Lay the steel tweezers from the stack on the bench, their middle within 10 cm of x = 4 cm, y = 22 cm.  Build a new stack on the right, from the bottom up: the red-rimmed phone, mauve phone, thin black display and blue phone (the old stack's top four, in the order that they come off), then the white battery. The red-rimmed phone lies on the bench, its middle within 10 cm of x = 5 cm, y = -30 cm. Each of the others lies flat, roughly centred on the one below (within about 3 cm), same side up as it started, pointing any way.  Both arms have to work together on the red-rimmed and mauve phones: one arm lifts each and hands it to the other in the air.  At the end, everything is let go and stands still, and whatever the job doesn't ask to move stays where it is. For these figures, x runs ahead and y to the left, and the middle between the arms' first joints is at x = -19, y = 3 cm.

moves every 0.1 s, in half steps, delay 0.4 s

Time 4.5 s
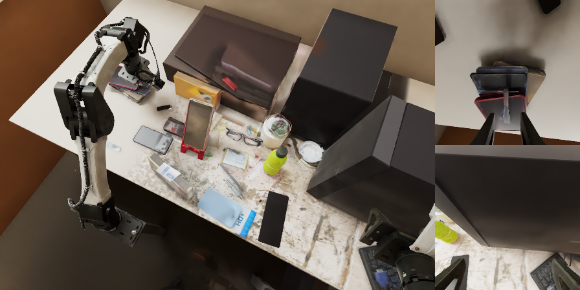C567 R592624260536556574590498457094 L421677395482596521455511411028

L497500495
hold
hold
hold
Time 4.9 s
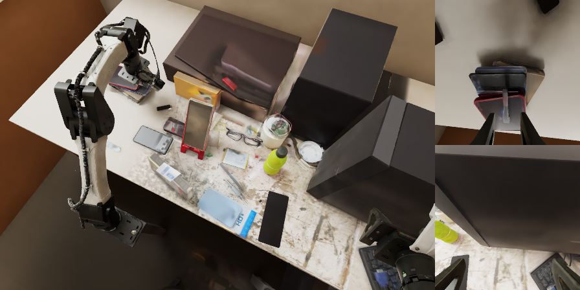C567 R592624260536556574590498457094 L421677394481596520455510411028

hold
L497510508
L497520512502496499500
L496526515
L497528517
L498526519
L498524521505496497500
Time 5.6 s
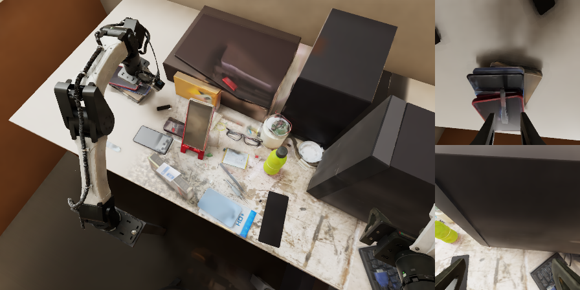C567 R592624260536556574590498457094 L421677394481596519455509411028

L498522521505496497500
L500526520505496497500
L500528520506496499500
L500522520508496498500
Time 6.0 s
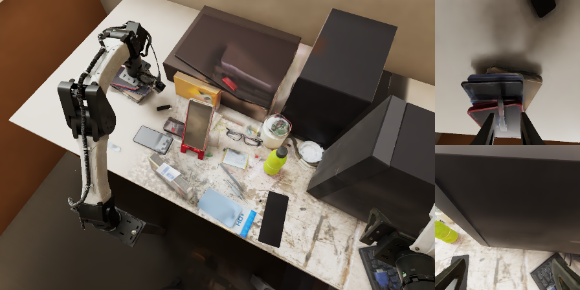C567 R592624260536556574590498457094 L421681393481597517455507411028

L499518518508496498500
L498518514505496497500
L497514512505496497500
L497514512505496497500
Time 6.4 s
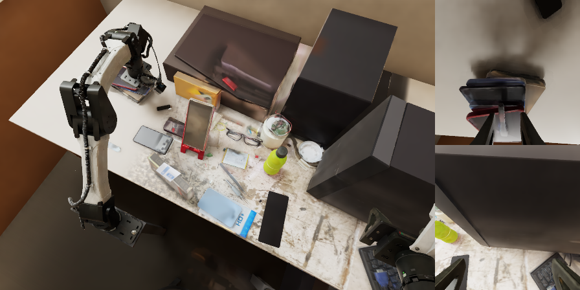C567 R592624260536556574590498457094 L421683394481597517455507411028

L499514512505496497500
L500512509
L499506507
L500502504
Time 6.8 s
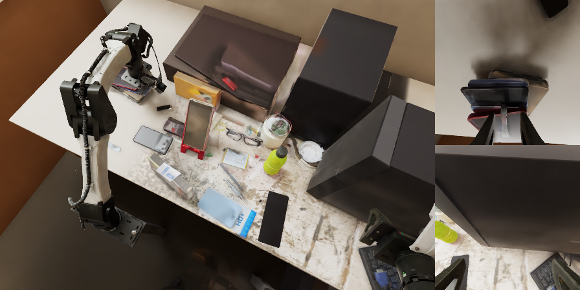C567 R592624260536556574590498457094 L421683395481596518455507411028

hold
hold
hold
hold
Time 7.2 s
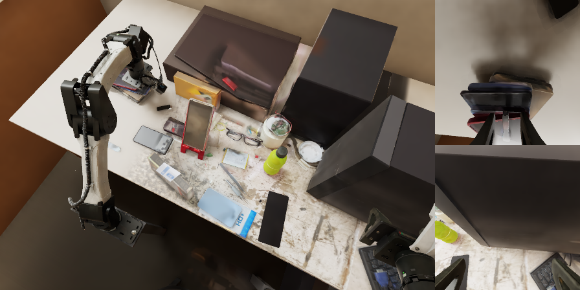C567 R592624260536556574590498457094 L421685395481596519455508411028

hold
hold
L497500499498500501473
L497500499498500501473
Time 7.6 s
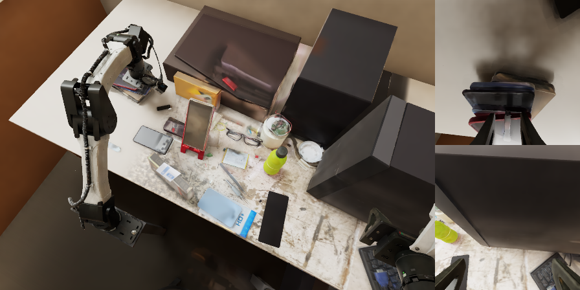C567 R592624260536556574590498457094 L421685396481596520456510411028

L498498501500500500489
L498500501500500500495
L498500501500500500495
L498498501500500500495
L497482495
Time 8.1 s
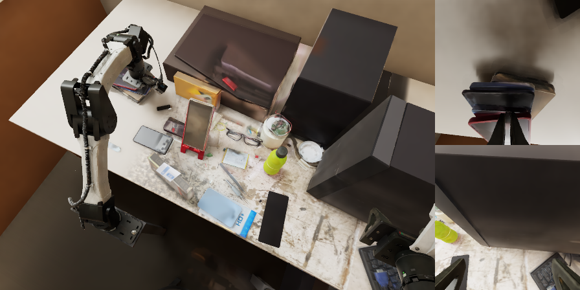C567 R592624260536556574590498457094 L421685396481596520456510411006

L497466488
L496452482
L495436476
L495436476
L497438479
L497438484
L499438487
L499438489
L499438489
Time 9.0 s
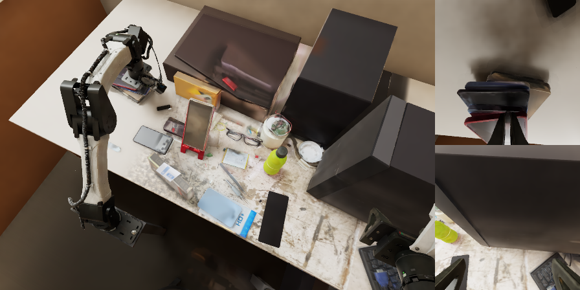C567 R592624260536556574590498457094 L421685395480596518456507410006

L499442494506502499495
L502456499508502498495
L503478501
hold
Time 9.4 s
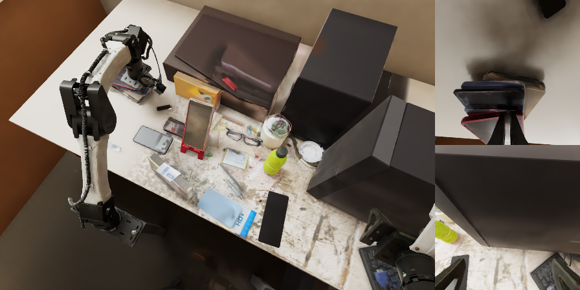C567 R592624260536556574590498457094 L420684393480597516456506410006

L502516499
L502518499
L502518499
L501518497
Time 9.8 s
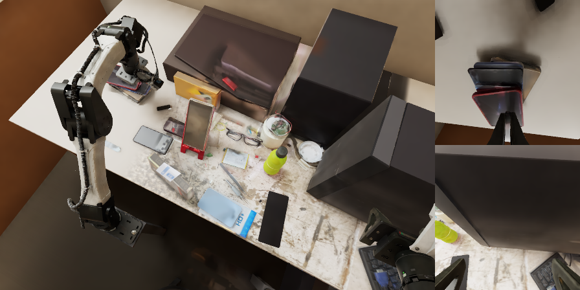C567 R592624260536556574590498457094 L420675393481596521457511411006

L502518499
L502518499
L501514502
L501512502
L501512502
L502510504
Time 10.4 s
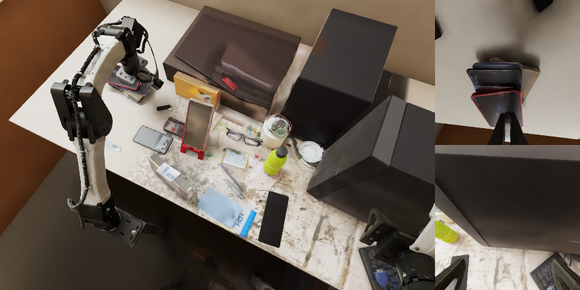C567 R592624260536556574590498457094 L420675393481596521457511411006

L502510504
L502508504
L500506504
L502504504
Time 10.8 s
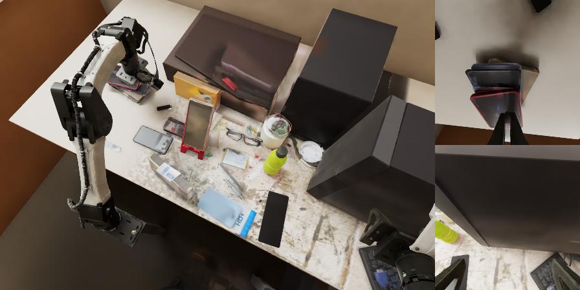C567 R592624260536556574590498457094 L420676393481596520456510411006

L501504502
L501500502
hold
hold
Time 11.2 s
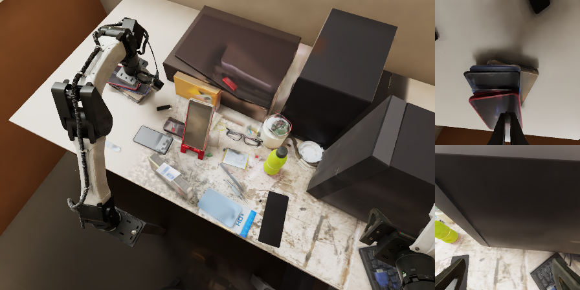C567 R592624260536556574590498457094 L420676392481596519456509411006

hold
L510494473498500496495
L519488447496500495495
L528476423497498493495
L535436422506498489495
L546416428511496486495
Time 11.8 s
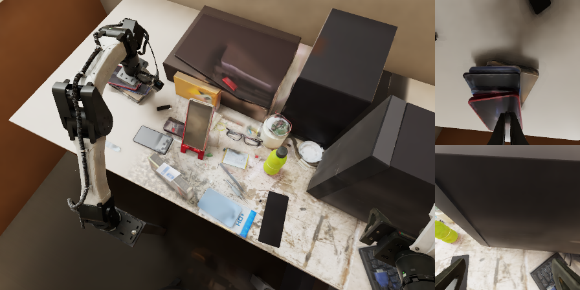C567 R592624260536556574590498457094 L420678393481596519456509411006

L551418430513496485495
L553432429509496487495
L555444424506494489495
L556444426506494489495
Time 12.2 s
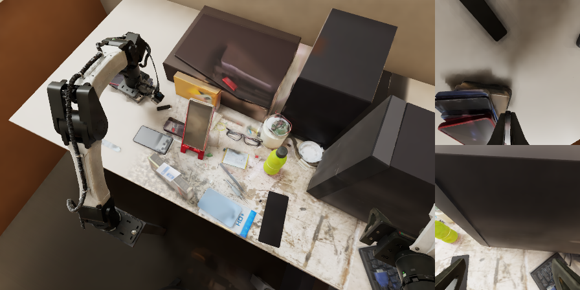C567 R592624260536556574590498457094 L421682380482598510456501410006

L557444423504492489495
L557440423504492489495
L557442418502492490495
L555444410498492492495
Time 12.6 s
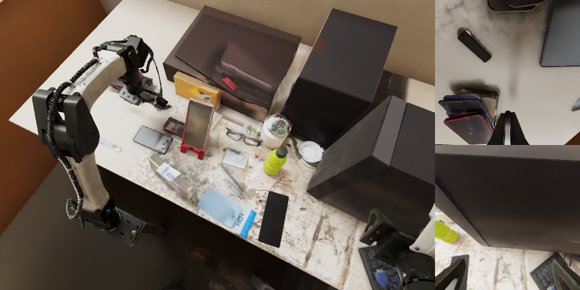C567 R592624260536556574590498457094 L428676369487599510455503411006

L553446405497492493495
L550448404495490494495
L549450402494490496495
L549454402494488496495
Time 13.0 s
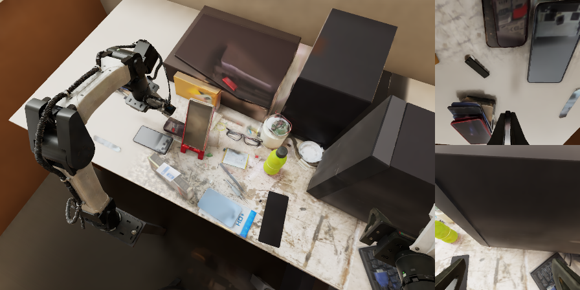C567 R592624260536556574590498457094 L437671360491599512455507411006

L551458401495488498495
L549460402495488498495
L549462407496488500495
L548468409494488501495
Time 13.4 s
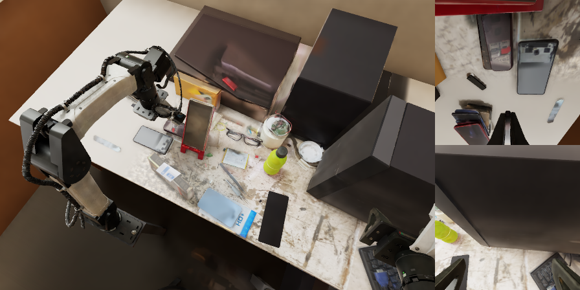C567 R592624260536556574590498457094 L447667349493599511455507411006

L548472409495486503495
L548478414497486503495
L550482417498486505495
L549492424499484507495
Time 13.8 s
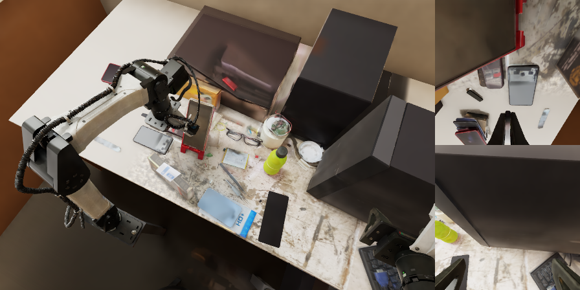C567 R592624260536556574590498457094 L458665338494599510455506411006

L547500430500484509495
L548512438499484512495
L548516442501484513495
L546522448504486514495
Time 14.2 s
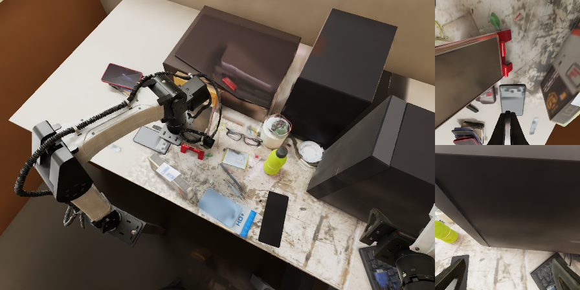C567 R592624260536556574590498457094 L469665327494599509456505411006

L543524449506486513495
L540534457507486515495
L539540464509486514495
L538550472510488513495
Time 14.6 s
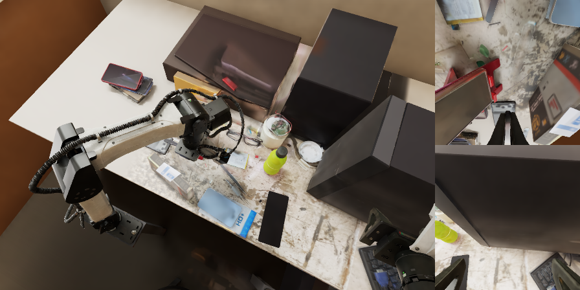C567 R592624260536556574590498457094 L479670317489599506457501409006

L538552478513490509495
L528530489513490505495
L526526495512492503495
L522522496512492501495
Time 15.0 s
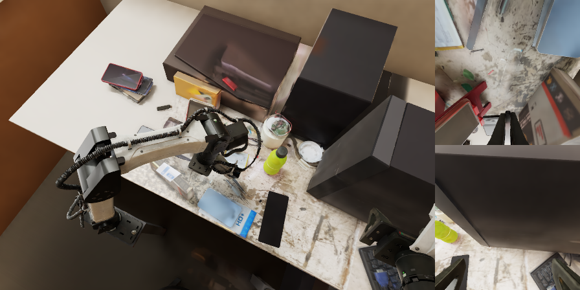C567 R592624260536556574590498457094 L485679308481598504460496409006

L521524497512494501495
L516524497512496501495
L511520499510496502495
L505518502510496502495
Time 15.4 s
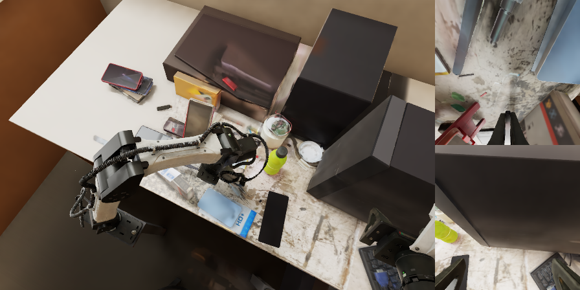C567 R592624260536556574590498457094 L489688305476597505462495408006

L498514501508496503495
L496514500508498503495
L495512498506498504495
L495510498507498506495
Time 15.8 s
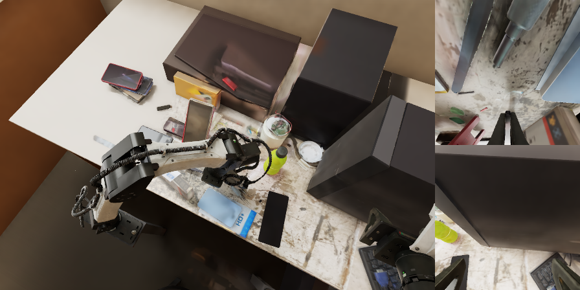C567 R592624260536556574590498457094 L491692304477597506463497407006

L495512498507498506495
L492514497507498506495
L492510497507498506495
L492504497507500506495
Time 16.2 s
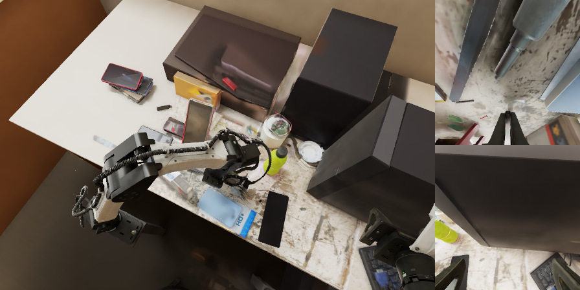C567 R592624260536556574590498457094 L492695305477597506464497407006

L493500499507500506495
L493498499507500506495
L492496497507498506495
L490496498507498506495
